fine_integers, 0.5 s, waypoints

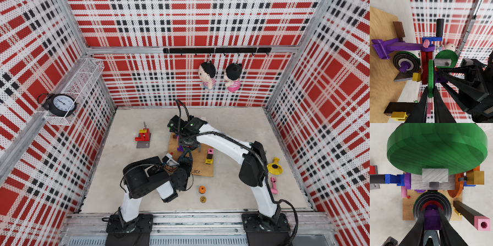R 346 29 168, 46 -5 -89, -10 -99 0, 23. L 303 39 141, 98 -21 1, 0 1 100, 12. Camera -126 56 880, 64 0 -77, -1 -100 0
34634,2906,16849,30232,-1557,7359,2335,30318,3915,14130,12915,10535,10491,1195

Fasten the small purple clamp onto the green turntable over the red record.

34450,2578,16649,28889,-6378,7171,24,30244,3760,13991,13012,10479,10449,806
